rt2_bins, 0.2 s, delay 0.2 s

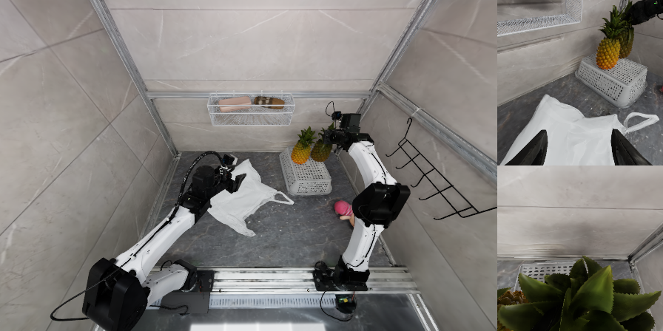R 595 -352 279, 82 -5 -57, -2 -100 5, 29. L 357 106 276, 73 -62 -28, -64 -77 1, 59. Camera -50 64 802, 65 0 -76, 0 -100 0

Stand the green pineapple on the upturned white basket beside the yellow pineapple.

0 126 128 111 129 131 128 255 128 128 128 128 128 128 92
